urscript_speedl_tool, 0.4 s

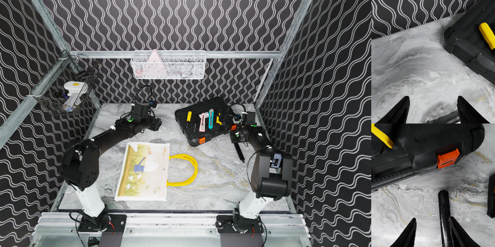R 275 786 529, -5 87 49, 99 0 11, 42. L -171 729 601, 28 67 68, 92 0 -39, 59. Camera 882, 0 78 62, 100 0 0

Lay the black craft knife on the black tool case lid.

speedl(in_tool([-0.143, 0.039, -0.004, -0.08, -0.11, 0.11]), a=5) # right
rq_move(137) # right
speedl(in_tool([0.000, 0.000, 0.000, 0.00, 0.00, 0.00]), a=5) # left
rq_move(91) # left
